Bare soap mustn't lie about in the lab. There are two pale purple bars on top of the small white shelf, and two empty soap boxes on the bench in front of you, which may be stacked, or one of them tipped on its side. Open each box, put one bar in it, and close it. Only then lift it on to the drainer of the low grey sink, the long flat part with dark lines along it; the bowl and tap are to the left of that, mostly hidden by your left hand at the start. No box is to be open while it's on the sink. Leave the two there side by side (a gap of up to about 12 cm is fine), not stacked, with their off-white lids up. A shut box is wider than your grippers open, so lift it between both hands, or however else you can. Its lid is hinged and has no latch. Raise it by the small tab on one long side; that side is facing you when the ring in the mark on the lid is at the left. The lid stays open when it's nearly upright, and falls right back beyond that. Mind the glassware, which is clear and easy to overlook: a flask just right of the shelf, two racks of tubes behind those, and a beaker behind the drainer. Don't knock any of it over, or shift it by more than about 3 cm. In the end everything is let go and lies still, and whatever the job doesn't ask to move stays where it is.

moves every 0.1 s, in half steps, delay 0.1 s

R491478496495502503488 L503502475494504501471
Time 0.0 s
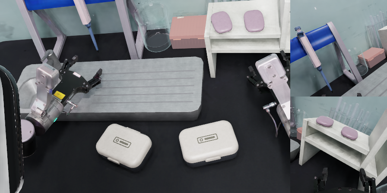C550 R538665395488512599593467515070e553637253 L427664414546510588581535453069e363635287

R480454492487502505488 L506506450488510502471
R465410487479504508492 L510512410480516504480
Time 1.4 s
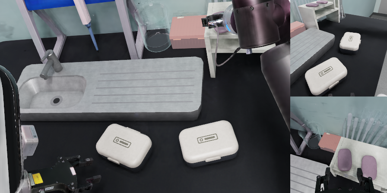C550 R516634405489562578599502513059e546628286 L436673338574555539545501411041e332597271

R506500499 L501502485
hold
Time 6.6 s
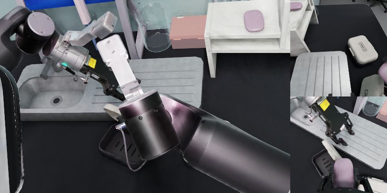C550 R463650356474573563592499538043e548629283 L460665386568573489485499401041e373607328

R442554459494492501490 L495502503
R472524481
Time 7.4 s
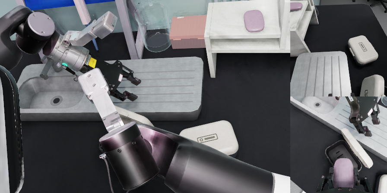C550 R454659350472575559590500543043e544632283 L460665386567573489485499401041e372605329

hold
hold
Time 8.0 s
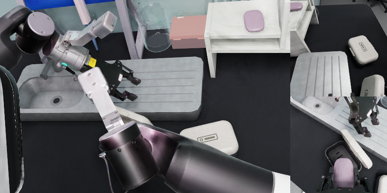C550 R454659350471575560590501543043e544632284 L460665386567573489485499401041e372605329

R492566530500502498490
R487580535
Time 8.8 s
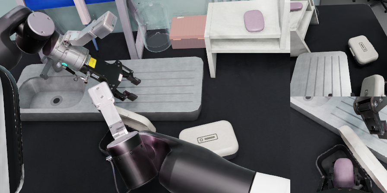C550 R450680360472575560591500542043e540633285 L460665386567573489485499401041e372605329

R498516509500502500514
R500506502500502500511
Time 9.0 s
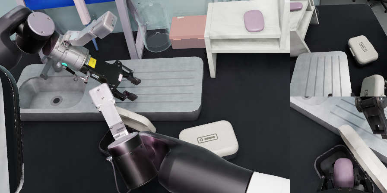C550 R449682361472575561591500541043e539633286 L460665386567573489485499401041e372605329

R500502500500500500510
hold
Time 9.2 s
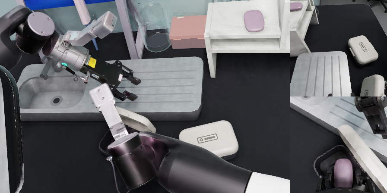C550 R449683362473575561591500541052e539633286 L460665386567573489485499401041e372605329

hold
hold
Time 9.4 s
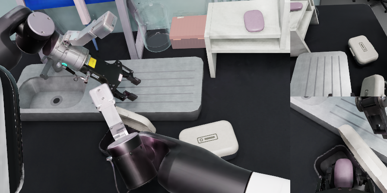C550 R449683362473575561591500541053e539633286 L460665386567573489485499401041e372605329

hold
R505484493
R509464482
R514430469 L490502480500502500500
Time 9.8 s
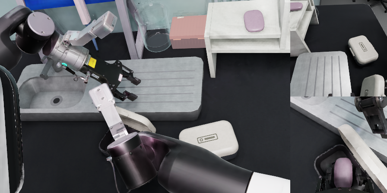C550 R450681360473575561591500541053e540633285 L460665386567573489485499401041e372605328

R518410459 L479500457500504502500
R523402454500490500487 L467504439e441486471
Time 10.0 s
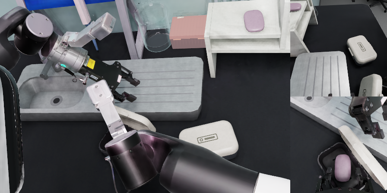C550 R451674357473575560591500541053e542633284 L459665384567573489484500401041e370604327

R529404451498482498487 L463504432e435482464
R538434466499470496490 L440510435
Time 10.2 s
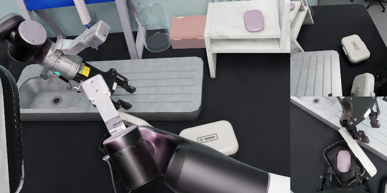C550 R453665351470576557589500546046e545631283 L456665378567573489484500401041e364603324

R538462476499458494500 L427508442
R552490487496452491500 L399506456
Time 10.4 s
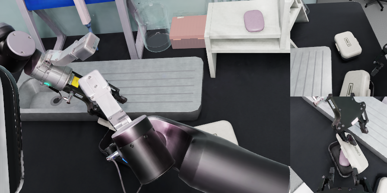C550 R455659347463577552582500558040e551627283 L450665372567574488483500401041e357601320

R553500499498450490500e586390513 L378502464
R563524518498448488500e574374523 L382520471
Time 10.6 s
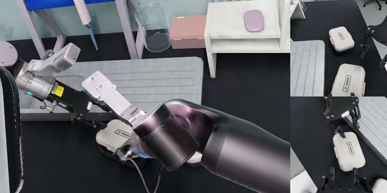C550 R458658344455579543569501572040e559619283 L439666368567573488483500402041e350599314

R570538534497446486500 L397538474
R574560550495442485500e524398538 L443556481
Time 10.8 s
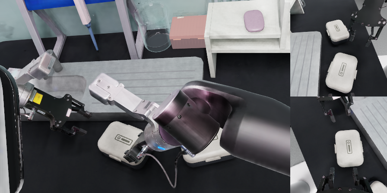C550 R462661345451580534556500583040e565609285 L428668366567573489483501401041e345597309

R580576559493438485500e498416551 L478566492
R575570558495446485500e484440550 L503542493
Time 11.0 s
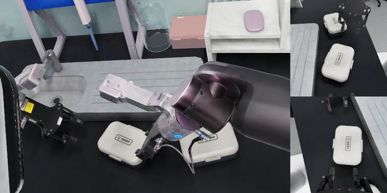C550 R467666348447582523541500591040e567601289 L423673365567574489483500401041e343597307

R563558548497458486500e475464546 L503516495
R531526530498484492500
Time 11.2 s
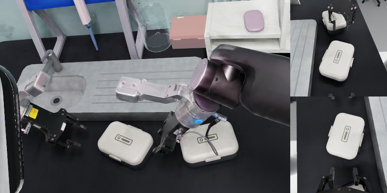C550 R474673353448584512523500597040e566597293 L423677364566574488483500401041e344598307

R504506509
hold
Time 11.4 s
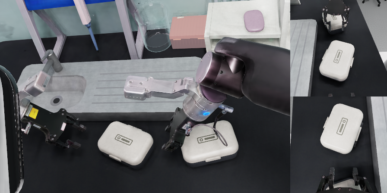C550 R476675355449586509519500598040e564595295 L423677364566574488483500401041e344598307

hold
hold
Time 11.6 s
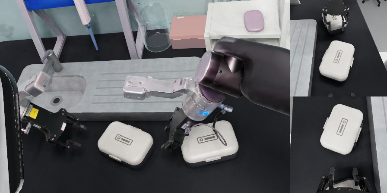C550 R476675355449586509519500598040e564595296 L423677364566574488483500401041e344598307

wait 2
R488516502 L512516498
R476532505500498500500 L524532495
R464544501 L537548492
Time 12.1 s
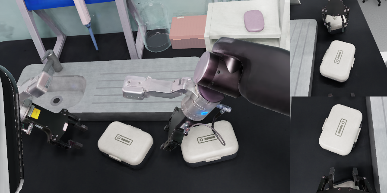C550 R475677356449586509519500598040e563596296 L425679365566574489483500401041e345600308

R460548504500496502500 L541554491
R465532501 L535536491
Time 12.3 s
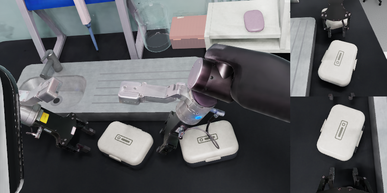C550 R471681357449585509518500598040e560598298 L428683364566574489483500401041e347602309

R476516501 L527518492
R478504502 L522506496
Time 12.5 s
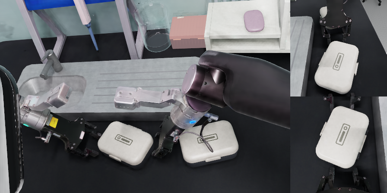C550 R468684357448585508517501599040e557600300 L432686363567574488483500401041e349604310

R478504502 L521504494
R484500501 L513502495
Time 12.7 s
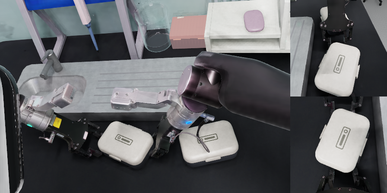C550 R466685357449585508517501599040e556601301 L433687363566574489484500401041e350605311

R490498502 L511500494
R492494502 L511498494
